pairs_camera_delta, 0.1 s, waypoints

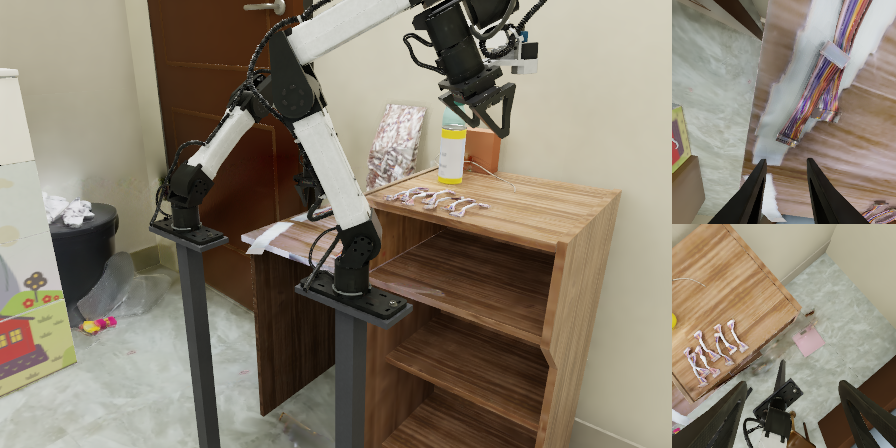R 243 -159 804, 47 79 38, 19 34 -92, 94. L -74 -63 1555, -2 95 32, 93 14 -35, 41. Camera 523, 0 -94 -35

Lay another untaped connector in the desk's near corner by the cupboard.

R: position x=+0 y=+0 z=+0 rotation rx=+0.1 ry=-0.8 rz=-0.3 | L: position x=+2 y=+17 z=+7 rotation rx=+0.6 ry=-0.4 rz=-0.7
